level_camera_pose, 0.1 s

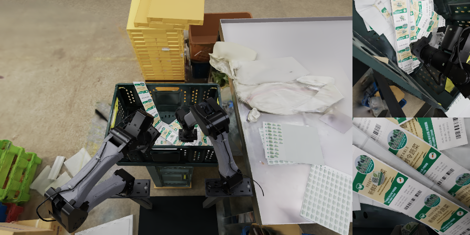R 58 1091 446, 0 100 0, 100 0 0, 17. L -96 795 338, 33 87 37, 56 -50 66, 45. Camera 1008, -1 88 48, 100 1 0
R514773361500600500600500500017 L476699335533587537556450566045

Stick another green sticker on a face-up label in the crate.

R514781360500600500600500499015 L477698337534585539557448564045
